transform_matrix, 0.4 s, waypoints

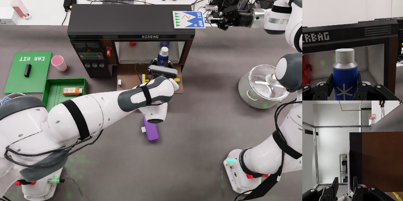R 649 -349 401, -1 100 0, 0 0 -100, 32. L 495 -97 294, 98 -15 -12, -16 -98 -8, 45. Camera -57 0 1049, 39 -4 -92, -3 -100 3
right matrix: 1.000 0.003 -0.010 0.649 0.010 -0.004 1.000 -0.349 0.003 -1.000 -0.004 0.401; gripper: 0.032
left matrix: 0.103 -0.161 0.982 0.495 -0.099 -0.984 -0.151 -0.097 0.990 -0.082 -0.117 0.294; gripper: 0.045

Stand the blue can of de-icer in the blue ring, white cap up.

right matrix: 1.000 0.002 -0.010 0.649 0.010 -0.003 1.000 -0.349 0.002 -1.000 -0.003 0.401
left matrix: 0.094 -0.123 0.988 0.499 -0.023 -0.992 -0.121 -0.126 0.995 -0.011 -0.096 0.271; gripper: 0.026
